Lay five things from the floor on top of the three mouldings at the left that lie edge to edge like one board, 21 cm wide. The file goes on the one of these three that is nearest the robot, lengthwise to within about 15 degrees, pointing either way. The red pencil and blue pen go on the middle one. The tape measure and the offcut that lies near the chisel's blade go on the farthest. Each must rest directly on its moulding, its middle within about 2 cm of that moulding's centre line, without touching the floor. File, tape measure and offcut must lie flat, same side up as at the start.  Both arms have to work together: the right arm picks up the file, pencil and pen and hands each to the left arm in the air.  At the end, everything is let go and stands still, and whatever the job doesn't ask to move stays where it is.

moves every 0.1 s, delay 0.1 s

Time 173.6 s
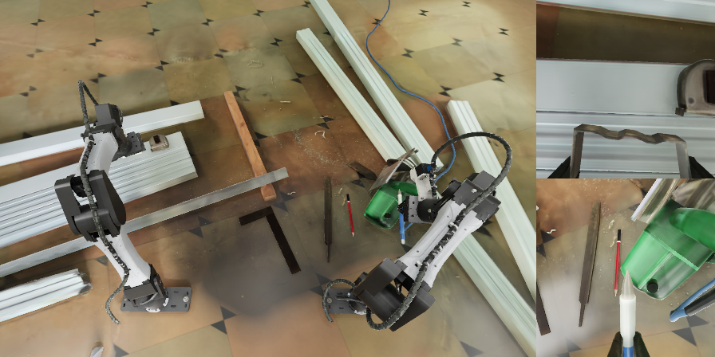C558 R586683345474584548596527504009 L376704410476586546588500547073

R426482551511510524493 L462512543507496502490
R424485553509507526493 L481535521503498501490
R422487554508505527493 L492549510501500500490
R420485552508503527493 L498545499499500499490
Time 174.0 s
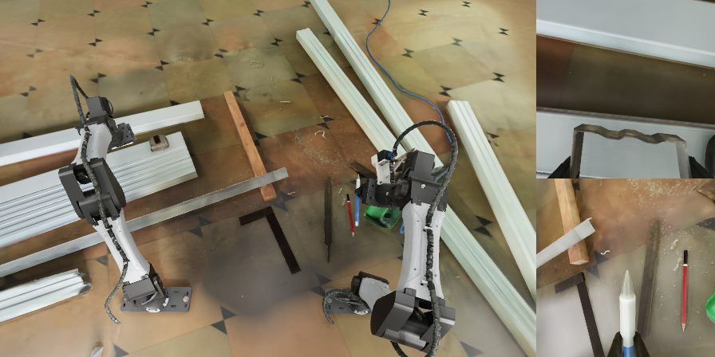C558 R559685357456575549588548506009 L367713418474584547587499550073

R418483550508501528493 L500539495497501499490
R417481547508500528493 L499522497498500499490
R416478546508498529493 L499512497
R415471546510497530493 L498507499
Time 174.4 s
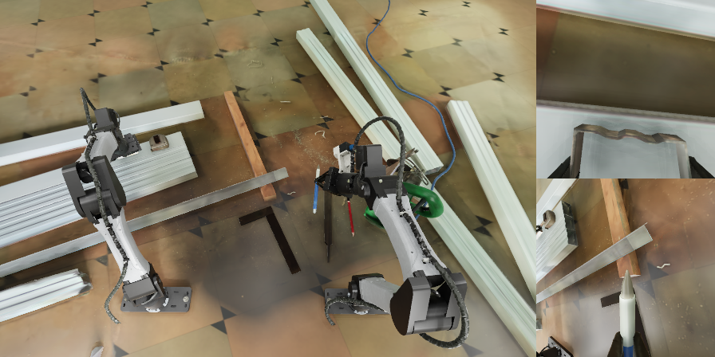C558 R531689368437564544574567509009 L368721416475586544587500550073

R414463547511496531493 L498506498
R415465543510495530493 L498504499
R416470540508494530493 L498504500
R422475536505494527493 L498504499
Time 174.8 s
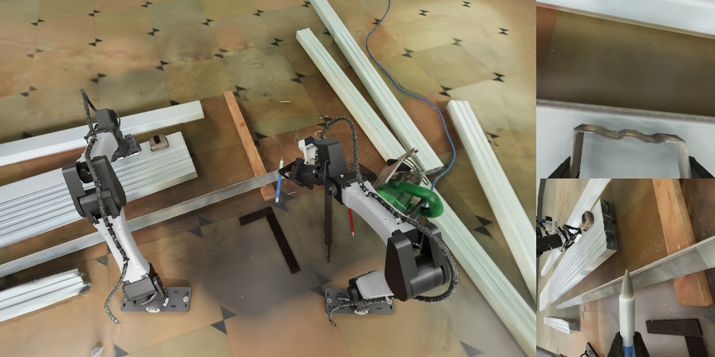C558 R505694377421549537556582510009 L368722416475587543587500550073

R426476533505495525493 L498504499
R443487523503496516493 L498503499
R458501512501496509493 L498502500
R476494507502498506493
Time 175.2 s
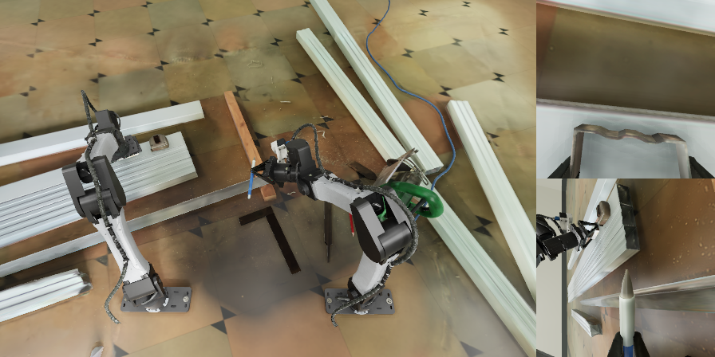C558 R486703382414542529545589506009 L368723416475587544586500550073

R486483508504499505493
R490472509507500506493
R491469509508500506493
R491470508508500505493
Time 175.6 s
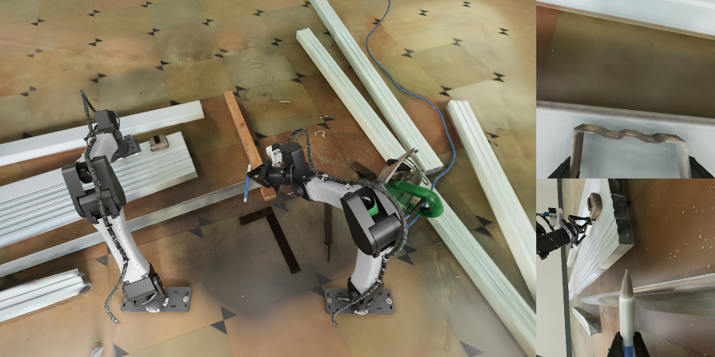C558 R485706382414543527545589504009 L368723416475586544586499550073

R492471508507500505493
R493474506507500504493
R495481503505500503493
R498489500503500502493
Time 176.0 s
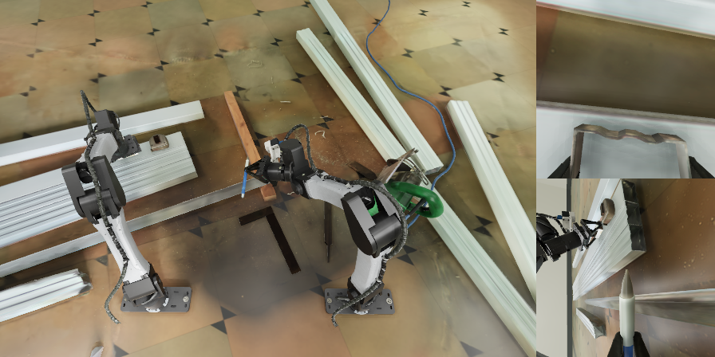C558 R483701384412538529542590508009 L368723416475586544587499550073

R500492500
R501493500
R501494500
R501496500
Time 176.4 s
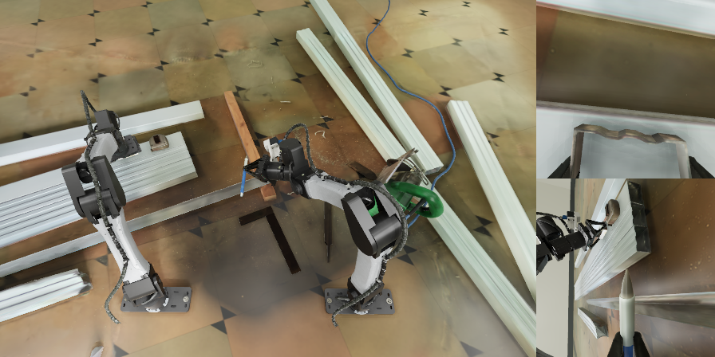C558 R482699384412537529541591509009 L368723416475586544587499550073

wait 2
R501502500
R501502500
R501502500
R501502500
R501502500
R501502500
R501502500
hold
L500489501501500500521
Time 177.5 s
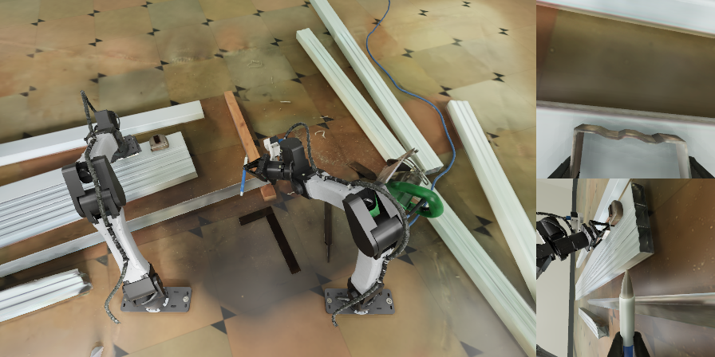C558 R482698384412536530541591510009 L368723416475586544587499550073

L499477502502500501521
L502468498500501500518
L504458495499501499500
L513449492500503497500
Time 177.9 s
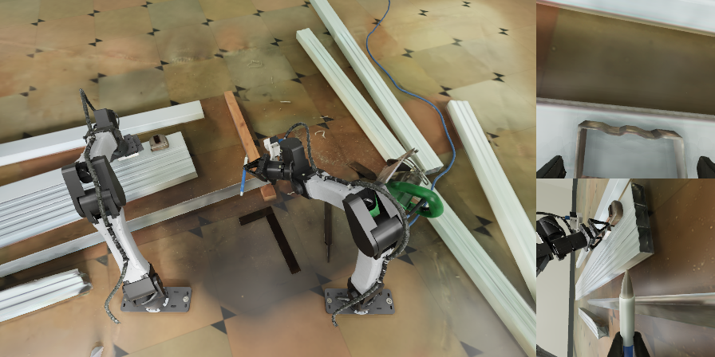C558 R482698384412536530541591510009 L368720415476587542587500550092

L523442490501506495500
L547451478500510491500
L567459470499514487500
L584467461497518484500
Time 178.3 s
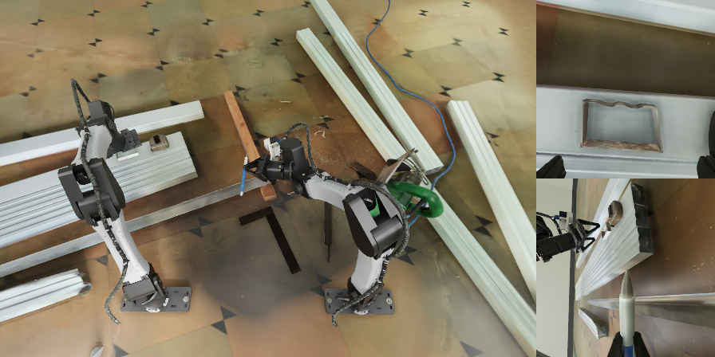C558 R482698384412536530541591510009 L376710410485590541589494545092

L592472458496519483500
L591474456495519483460
L588472455495518483460
L586470456496517483464
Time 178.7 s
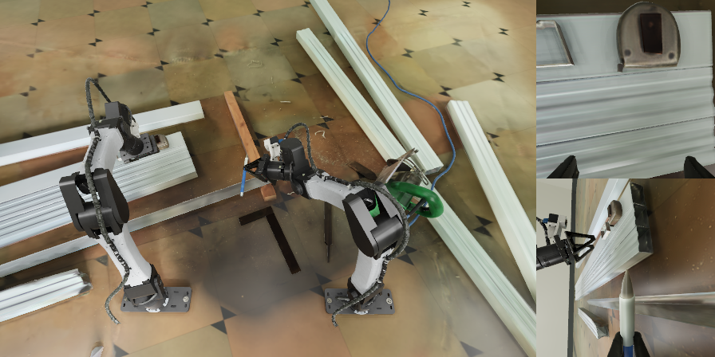C558 R483699384412537530541591509009 L403705399508593536595482527053

L585471455496516483485
L585472455495515482492
L585472455495515482500
L584469457496515482500
